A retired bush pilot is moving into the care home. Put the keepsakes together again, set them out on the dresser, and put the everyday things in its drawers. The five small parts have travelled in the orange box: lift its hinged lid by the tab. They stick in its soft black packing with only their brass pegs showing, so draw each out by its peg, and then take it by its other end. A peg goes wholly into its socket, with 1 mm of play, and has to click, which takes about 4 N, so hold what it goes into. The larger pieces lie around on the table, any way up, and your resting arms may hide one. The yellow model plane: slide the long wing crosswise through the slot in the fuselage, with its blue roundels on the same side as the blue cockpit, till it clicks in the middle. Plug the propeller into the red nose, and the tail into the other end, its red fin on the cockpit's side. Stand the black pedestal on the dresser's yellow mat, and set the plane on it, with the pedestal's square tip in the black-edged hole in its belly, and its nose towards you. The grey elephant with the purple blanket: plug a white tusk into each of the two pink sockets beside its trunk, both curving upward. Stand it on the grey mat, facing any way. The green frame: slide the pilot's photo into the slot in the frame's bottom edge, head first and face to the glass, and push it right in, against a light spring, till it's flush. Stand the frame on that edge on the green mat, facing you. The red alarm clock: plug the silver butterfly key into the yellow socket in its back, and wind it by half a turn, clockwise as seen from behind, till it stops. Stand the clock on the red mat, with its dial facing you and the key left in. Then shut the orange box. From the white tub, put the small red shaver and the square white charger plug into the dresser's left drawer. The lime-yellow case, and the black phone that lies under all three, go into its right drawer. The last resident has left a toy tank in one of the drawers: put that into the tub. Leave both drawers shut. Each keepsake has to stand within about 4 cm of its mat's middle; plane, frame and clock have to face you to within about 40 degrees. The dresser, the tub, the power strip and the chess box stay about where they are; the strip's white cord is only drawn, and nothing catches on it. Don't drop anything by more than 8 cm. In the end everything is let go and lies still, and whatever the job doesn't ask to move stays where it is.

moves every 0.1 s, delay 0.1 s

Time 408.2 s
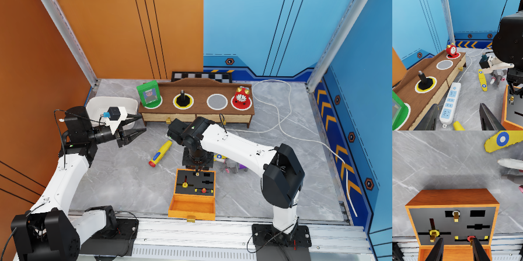C557 R496695332501600500600499490034 L451658357590515541539514409050

R498505500 L504507492496504497500
R499505500 L504506492497504497500
R498505500 L503506492497504498500
R498505500 L503507492497504498500
R499505500 L504507492496504498500
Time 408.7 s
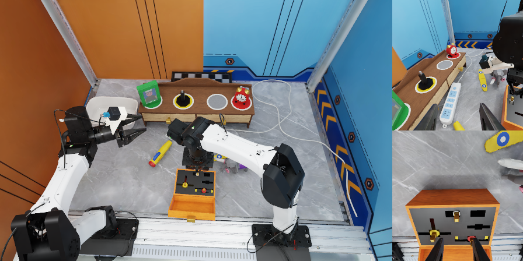C557 R496695332501600500600499490034 L451658357590515541539514409050

R499505500 L504507492496504498500
R498505500 L503507492496504497500
R498505500 L503506492497504498500
R498505500 L504506492497504498500
R498505500 L504506492497504498500
R498505500 L503506492497504498500
R499504500 L503506492497504498500
R499503500 L503506492497504498500
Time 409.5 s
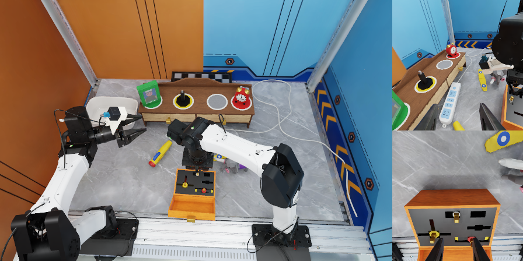C557 R496695332501600500600499490034 L451658357590516541539514409050

R499503500 L504506492497504497500
R499503500 L504506492497504497500
R499503500 L503506493497504498500
R499503500 L503505494497503498500
R499502500 L503504494497503498500
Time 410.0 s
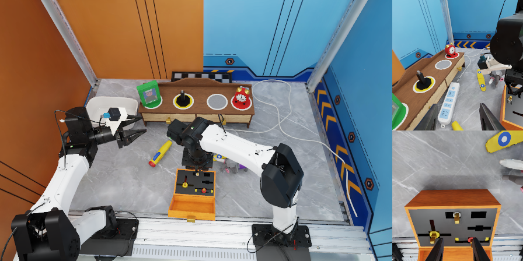C557 R496696332501600500600499491034 L451659357590515540538513409050

L502504495497503498500
L502504495498503498500
L502504495498503498500
L502504495498503498500
R499501499 L502505495498503498500
R499504499501499502500 L502505495498503498500
R499511499501499503500 L502505495498503499500
R499516499501500503500 L502505495498503499500
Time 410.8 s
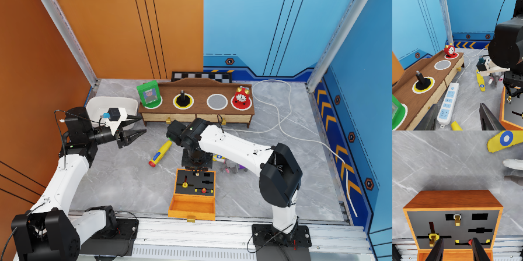C557 R496698331502600499600498491034 L451659356591515539538513408050

R497512500502500505500 L502505495497502498500
R494507502503500506500 L502504496497502498500
R494504502503500506500 L502504496497502498500
R494501502503500506500 L502504496498502498500
R495500502502500505500 L502504496498502498500
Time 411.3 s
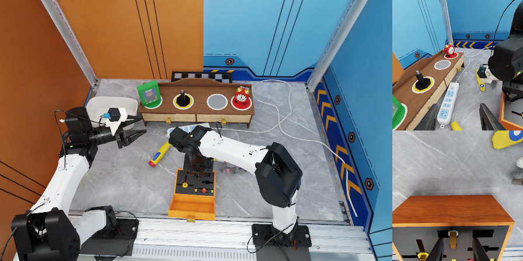C557 R496705331503600499600497492034 L451659356591515539538513408050

R496499501502500505500 L502504496498502498500
R496496501502500504500 L502505495497502499500
R497497500501500504500 L502505495497502499500
R497499500501501503500 L502505495497502499500
R498499500501500503500 L502504496498502498500
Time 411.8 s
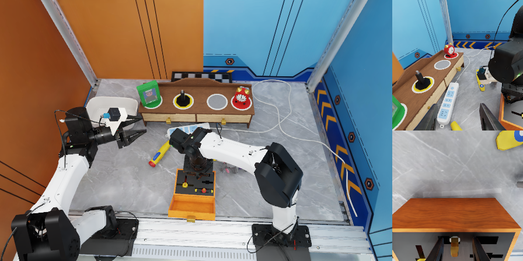C557 R496707331501600500600499492034 L451659356591515539538513408050

R498499500 L502504496498502499500
R498499500 L502504496498502499500
R498499500 L502504496498502499500
R498499500 L502504496498502499500
R498499500 L502504496498502499500
R498499500 L502504496498502499500
